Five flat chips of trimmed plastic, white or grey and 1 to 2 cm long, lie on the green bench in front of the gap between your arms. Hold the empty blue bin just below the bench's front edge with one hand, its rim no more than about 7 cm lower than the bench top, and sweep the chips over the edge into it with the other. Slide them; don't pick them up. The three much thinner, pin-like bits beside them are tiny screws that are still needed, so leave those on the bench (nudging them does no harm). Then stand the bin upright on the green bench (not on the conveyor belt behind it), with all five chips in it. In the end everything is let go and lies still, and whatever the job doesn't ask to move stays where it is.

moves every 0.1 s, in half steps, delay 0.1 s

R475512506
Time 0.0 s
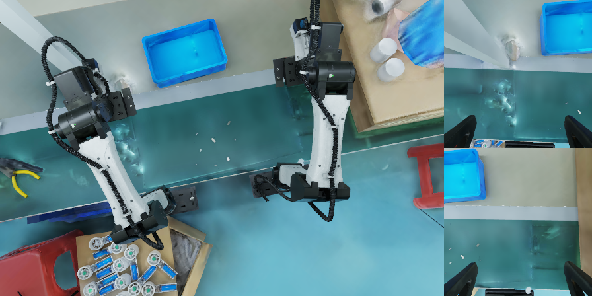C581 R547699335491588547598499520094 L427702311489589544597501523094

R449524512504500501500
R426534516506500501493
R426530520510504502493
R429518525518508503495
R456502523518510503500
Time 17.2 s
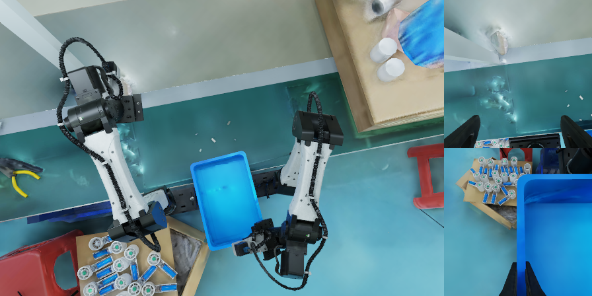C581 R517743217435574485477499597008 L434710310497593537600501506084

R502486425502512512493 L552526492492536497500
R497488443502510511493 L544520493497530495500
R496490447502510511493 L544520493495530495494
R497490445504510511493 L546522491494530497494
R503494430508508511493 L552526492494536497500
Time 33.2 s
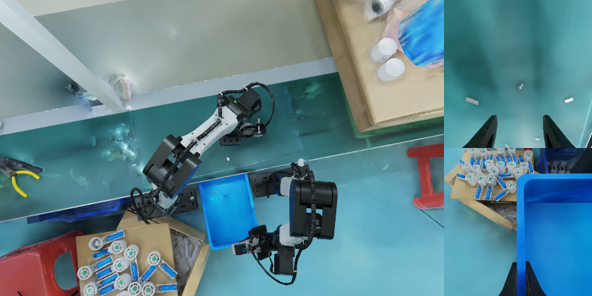C581 R517783210430571488482499598008 L506765301498600492504492400049

L506494564500508500500
L504494563498508500500
L508496574500508500500
L501496557
L495510530
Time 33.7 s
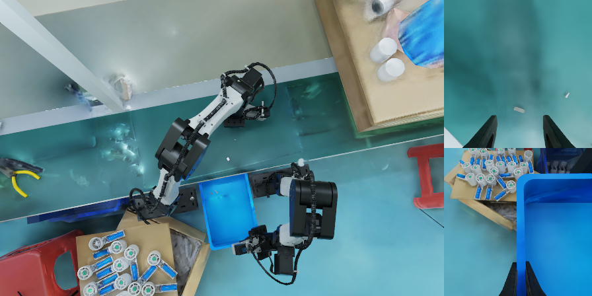C581 R517783210430571488482499598008 L509766315499600492500492400049

L492520509
L493524505
L492524499
L492522497
L494516497
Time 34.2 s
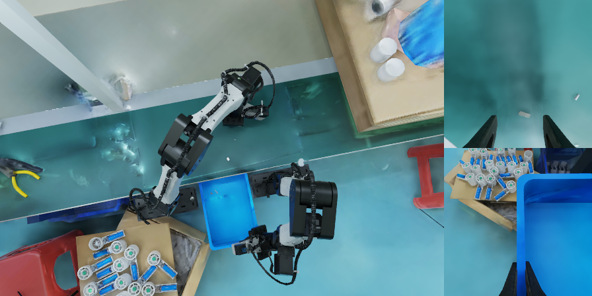C581 R517783210430571488482499598008 L508770315497599490498489401049

L501508506505500495500
L503502507507500493500
L502504502507498493500
L500506498507498493500
L497508495505498495500
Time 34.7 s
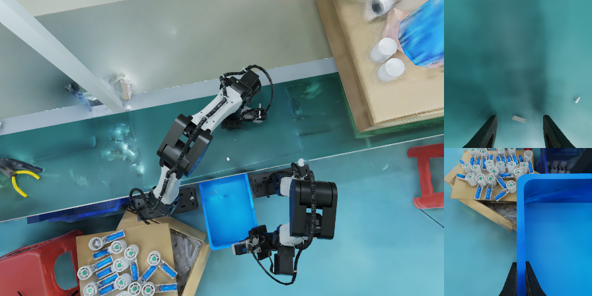C581 R517783210430571488482499598008 L507771313497599490498490401049

L496506497
L496506497
L496506497
L496506497
L496506497
L496506497
L496506497
L496506497
L492506487500494498500
L488506476500488498500
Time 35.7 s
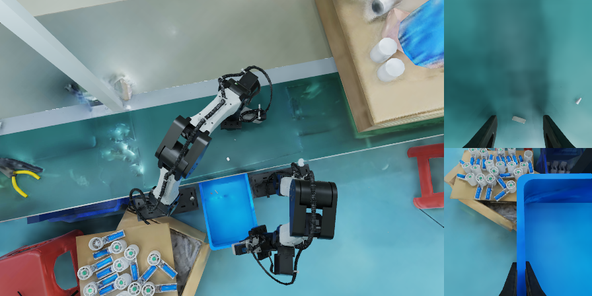C581 R517783210430571488482499598008 L507772313498600492498492400049

L487506457500488500500
L489506444498488502500
L495504432496492501500
L497504429496492499500
L499504429496492497500
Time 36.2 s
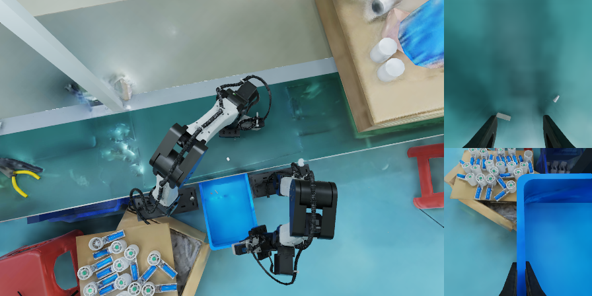C581 R517783210430571488482499598008 L505772306497600493501493400049

L502504427497492495500
L504504428497494495500
L504504428495494495500
L506504428495492495500
L506504428495492493500
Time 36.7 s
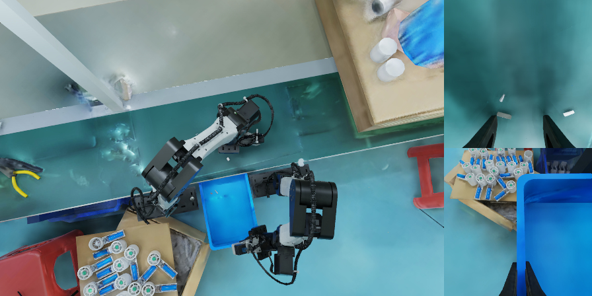C581 R517783210430571488482499598008 L504772293496600495500495400049

L506504426495492493500
L506504424493492493500
L506504424493492493500
L506504424493490493500
L504504424493490493500
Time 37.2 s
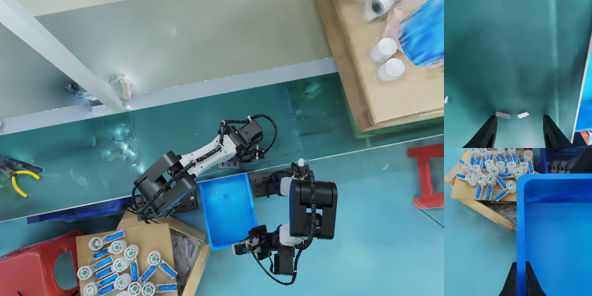C581 R517783210430571488482499598008 L504772281495600496500496400049

L506504424491490492500
L506502424491490492500
L506502424491490492500
L505502422491490492500
L506502424491490492500
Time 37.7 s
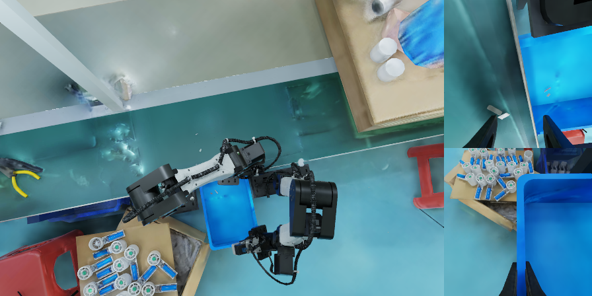C581 R517783210430571488482499598008 L504772268495600496500496400049

L506502424491490492500
L506502426491490492500
L505472444491488492500
L506440464491488492500
L491436509493478491500
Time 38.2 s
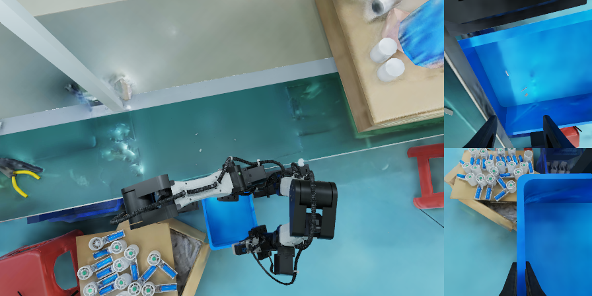C581 R517783210430571488482499598008 L503771256494600495500495400049

L479442541495470491500
L469462556495468493500
L462476563497470495500
L465480563497476493500
L465482569499476492500
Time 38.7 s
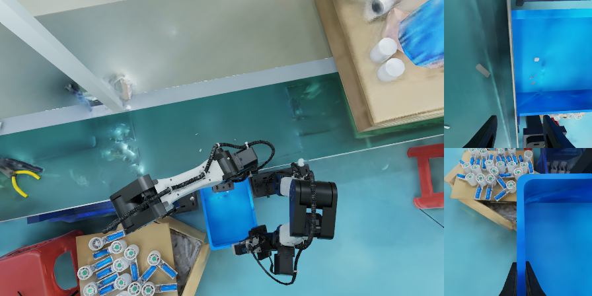C581 R517783210430571488482499598008 L497766265496600493519494402049

L464484571500476490500
L466486574502476490500
L468488574502478490500
L469490578501478492500
L473492579503478492500
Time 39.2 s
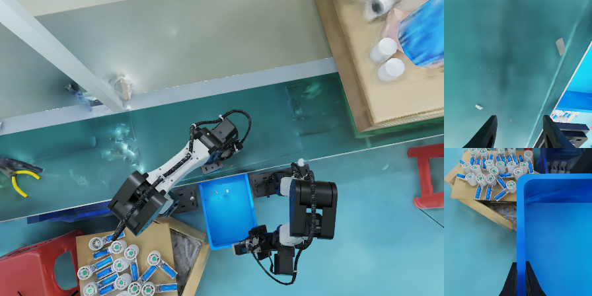C581 R517783210430571488482499598008 L488766279498600491539493408049

L476494575503480492500
L486492559506488491500
L499506542506494491500
L509518530508498491500
L514522527508498491500
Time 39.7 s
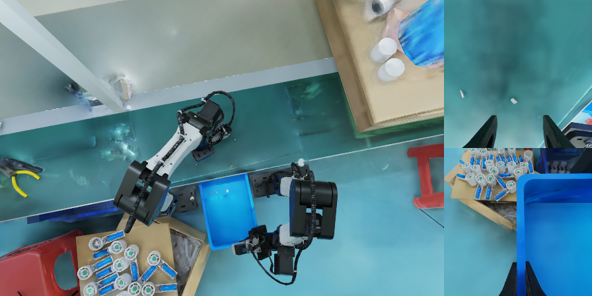C581 R517783210430571488482499598008 L482767287498599489550491414049

L512520516508498491500
L509516508508498491500
L510514502508498491500
L511508506508498491500
L513504506510496489500
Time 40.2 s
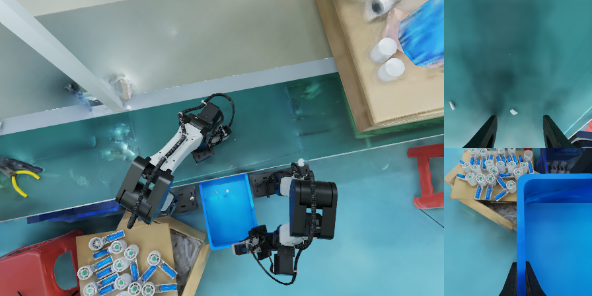C581 R517783210430571488482499598008 L481771287498599488550491414049

L515500506510496489500
L514504500510496489500
L514504498508496491500
L514504498508496491500
L514504498506496491500
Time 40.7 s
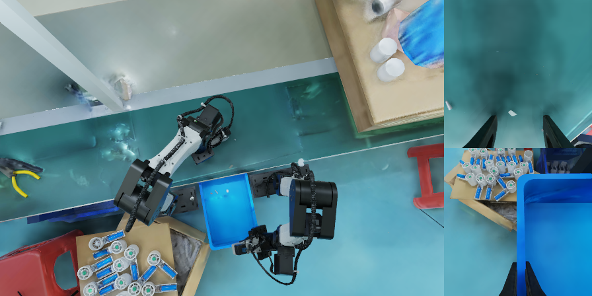C581 R517783210430571488482499598008 L481772286498600491550493414049

L512504500504496490500
L512504500501498492500
L512504500501498492500
L512504500501498492500
L512504500501498492500
L514502500501498492500
L520504487501492492500
L526504476502486490500
L535504461502486490500
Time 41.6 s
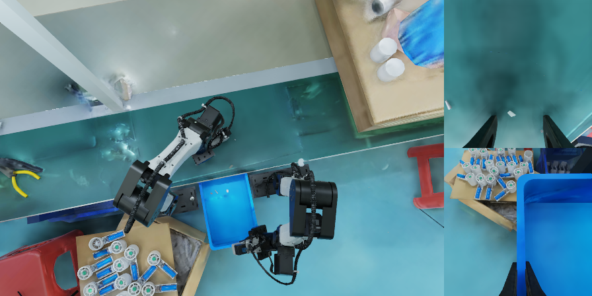C581 R517783210430571488482499598008 L482772286498600492550494414049

L539504449500488490500
L541504444498490489500
L542502442498490489500
L542502442498488489500
L542502442496488489500
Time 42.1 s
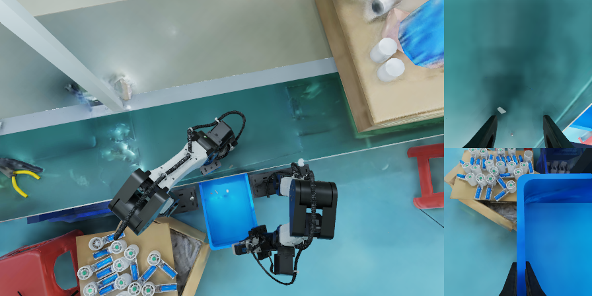C581 R517783210430571488482499598008 L487772277497600495550497414049

L542502442496488489500
L542502442496488489500
L542502440496488489500
L542502440494486489500
L544502442494486487500
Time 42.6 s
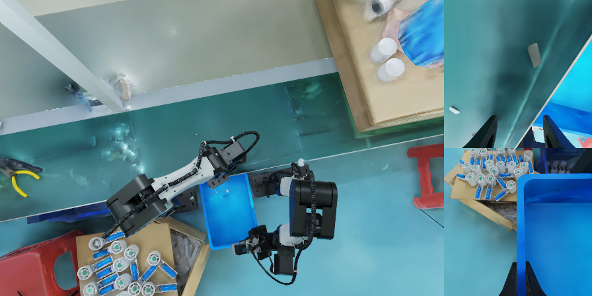C581 R517783210430571488482499598008 L493772267496600496550499413049

L544502442494486487500
L546500439492488487500
L546500439492488487500
L542468456492488487500
L534436475492488489500
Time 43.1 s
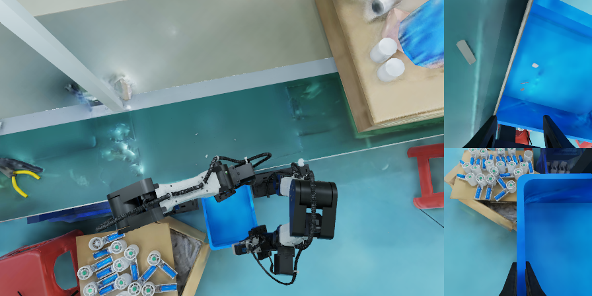C581 R517783210430571488482499598008 L498772257497600497550499413049

L537436520494494489500
L542446551496502489500
L534468568497508493500
L530486576496516497500
L534492576497522495500
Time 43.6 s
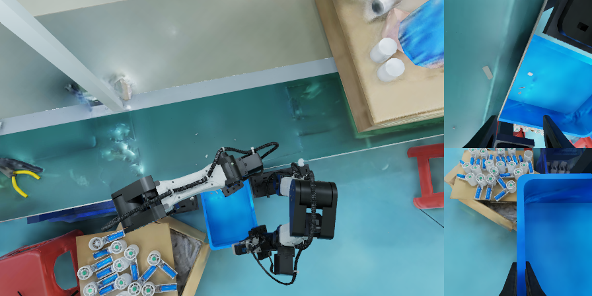C581 R517783210430571488482499598008 L504765263500600495552496415049

L536492577497524493500
L531490558497522491500
L528502543499518492500
L524512530499514492500
L524516528499510492500
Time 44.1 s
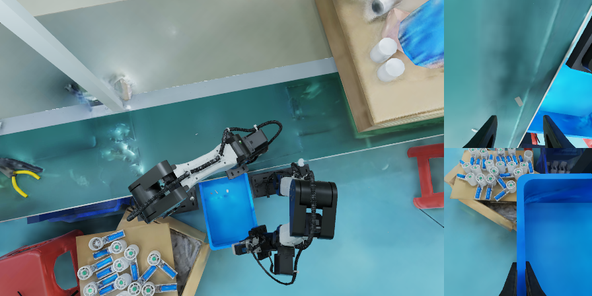C581 R517783210430571488482499598008 L508767275497600493543495410049

L527514523502506488500
L528510515505504485500
L527508508505502485500
L522508504502500486500
L516508501502500488500
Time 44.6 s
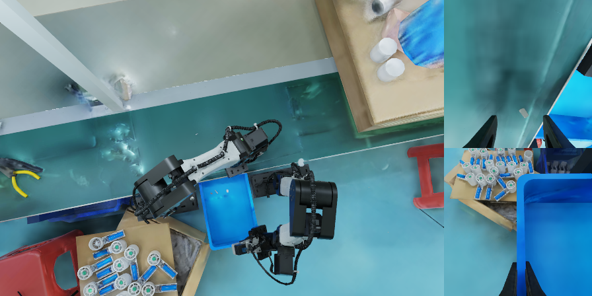C581 R517783210430571488482499598008 L508771276496600492540494408049

L517506497502500488500
L515506492502500488500
L517504493502498488500
L517504493502498488500
L517504493500498488500
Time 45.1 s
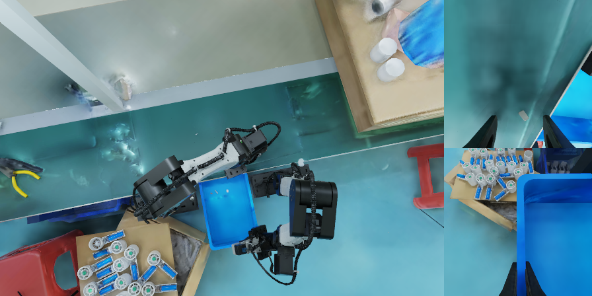C581 R517783210430571488482499598008 L507772275496600493539495408049

L517504493500498488500
L517502493498498488500
L517502493498498489500
L517502493498498489500
L517502493498498489500
L517502493498498489500
L517502482498494489500
L519502473498490489500
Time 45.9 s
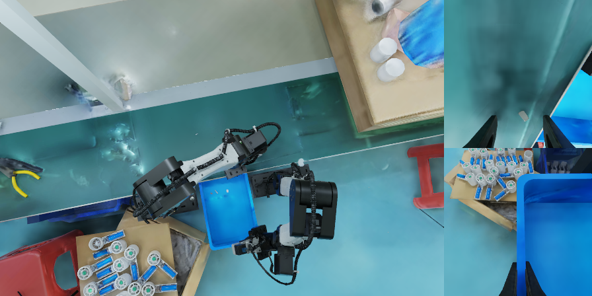C581 R517783210430571488482499598008 L507772275496600494539496408049

L521504459498494489500
L522502451496496489500
L523502445494508489500
L521502443494518489500
L523502443492500489500
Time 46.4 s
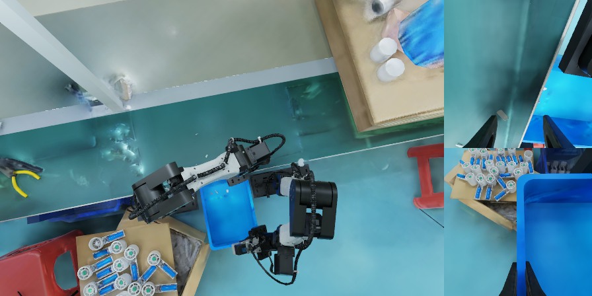C581 R517783210430571488482499598008 L509772269496600497536498407049

L525502445492478489500
L528502442492464489500
L527502435492458489500
L523472447492468489500
L516440462489476490500
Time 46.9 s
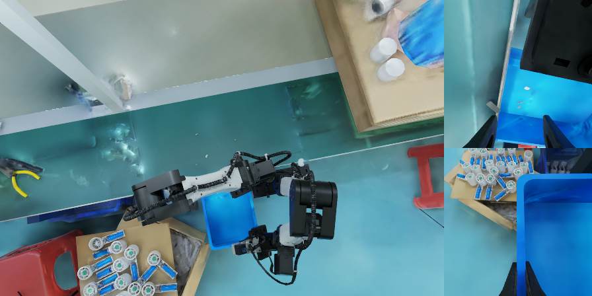C581 R517783210430571488482499598008 L511772260497600497542499409049

L493434503491482491500
L476434537496488489500
L464450547497492491500
L453466553497498493500
L449476553497504495500
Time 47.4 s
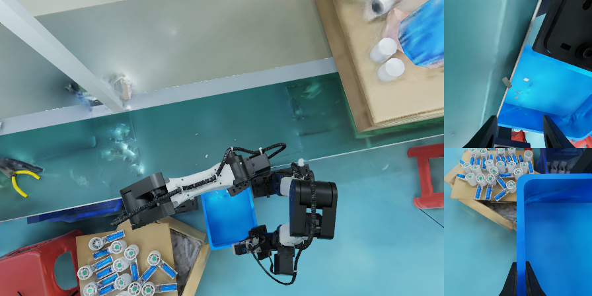C581 R517783210430571488482499598008 L508765263499600495552496414049

L444480556497506493500
L440484555497508493500
L441486553497510493500
L447486550499512494500
L464488533499512494500
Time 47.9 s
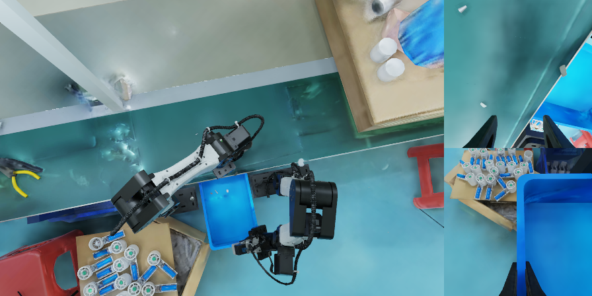C581 R517783210430571488482499598008 L496763276499600494554495416049

L472486526499512494500
L476486524499510494500
L475486526501506494500
L482486525501506494500
L488486522501506494500
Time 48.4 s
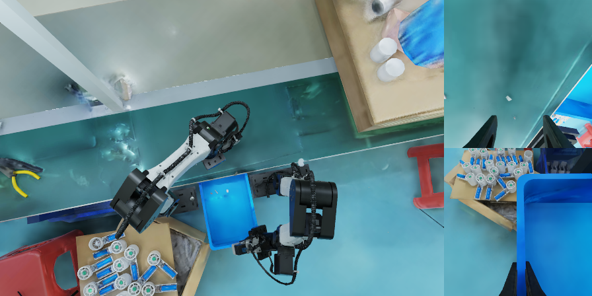C581 R517783210430571488482499598008 L489763282499600492550494414049

L491486521501504494500
L493486521501502494500
L495486521503502494500
L494486523503502494500
L496486522503502494500
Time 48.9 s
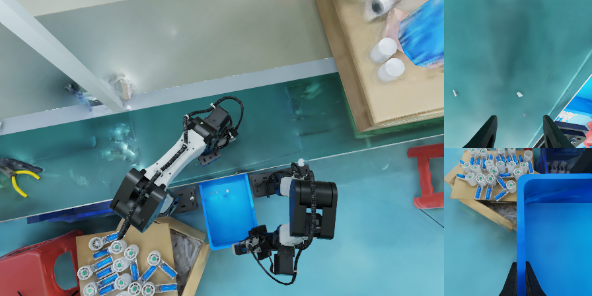C581 R517783210430571488482499598008 L486763284500600492549493413049

L499486518503500494500
L504486515
L504486513
L504486511
L504488511
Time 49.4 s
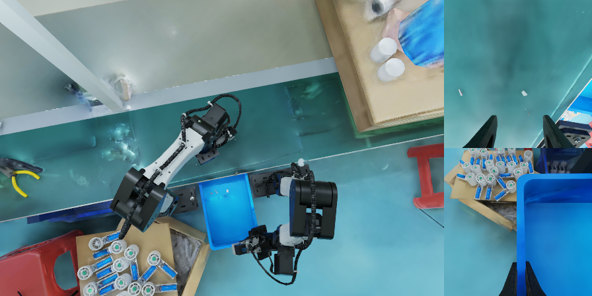C581 R517783210430571488482499598008 L485763285500600492548493413049

L504488511
L504488511
L504488511
L504488511
L505488509
L504492503
L504496499
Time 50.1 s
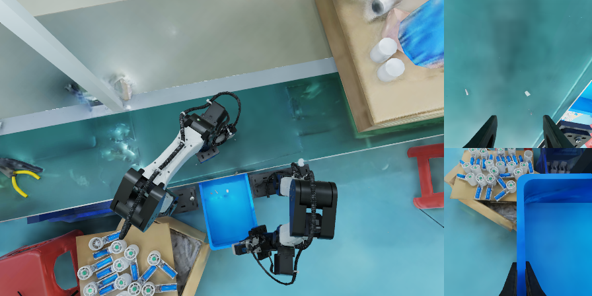C581 R517783210430571488482499598008 L486762287501600493549494413049

L502496498
L502496498
L504496499
L504496499
L504496499
L504496499
L504498499
L504498501
L504498501
L504496501
L504498501
L504498501
hold
L508512501
L514526502
L520540501
L522550504
L524552502
L522542504
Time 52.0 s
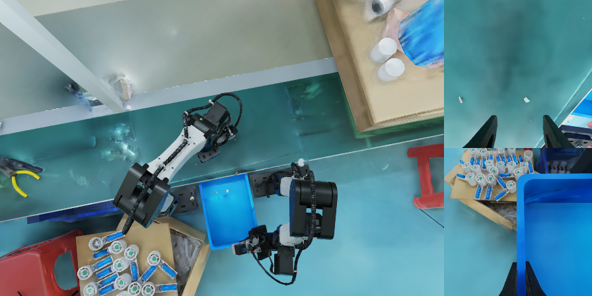C581 R517783210430571488482499598008 L486765287500600491548492413049

L516532499505498495500
L513526492505498495500
L510526487
L509520491
L509516493505496497500
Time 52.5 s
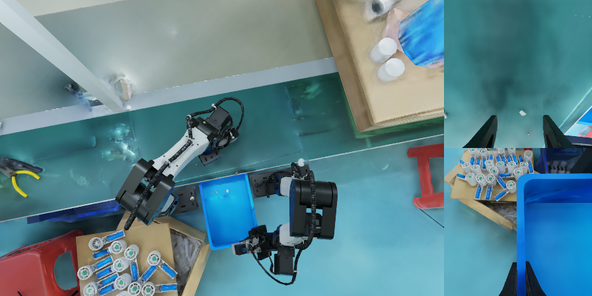C581 R517783210430571488482499598008 L487770285500600490548492412049

L509514491505496495500
L508516485505496495500
L508514489505498495500
L509508495507498495500
L510506500507498495500
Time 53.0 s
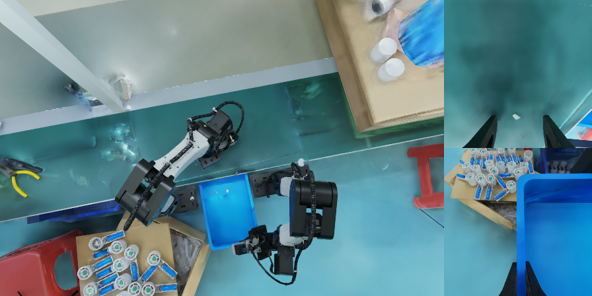C581 R517783210430571488482499598008 L487772283500599490548491413049

L510506500507498495500
L508506501507498495500
L508506501505498495500
L508506501505498495500
L508506501505498495500
L508506501505498495500
L508506501505498495500
L508506501505498495500
L506506501
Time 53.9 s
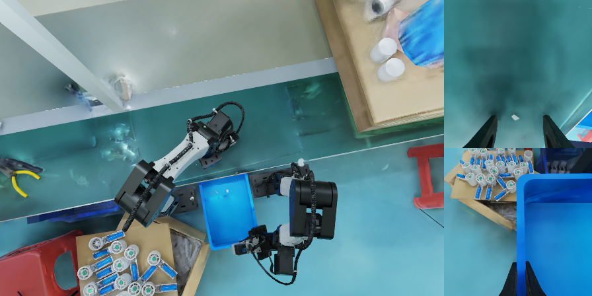C581 R517783210430571488482499598008 L488772283501600491549492413049

L506504501
L506504499
L504504499
L504504499
L508504489500496498500
L511504480500492498500
L520504465500492498500
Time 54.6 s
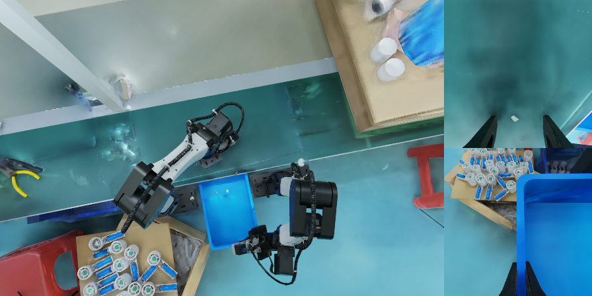C581 R517783210430571488482499598008 L488772282502600493550493414049

L524504453500492500500
L527504446498494502500
L525504445498494502500
L525504445498492502500
L523504445498492502500
